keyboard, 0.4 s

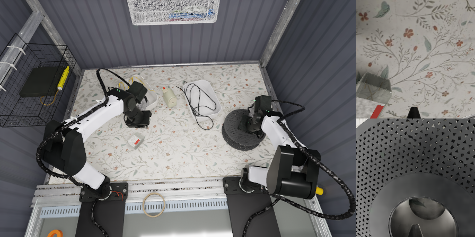R 306 806 425, -7 93 35, 94 18 -30, 0. L -153 762 410, 25 97 5, 97 -24 -9, 0. Camera 871, -1 86 51, 100 1 0

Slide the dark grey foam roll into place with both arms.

R> a40 s33 e3 j2
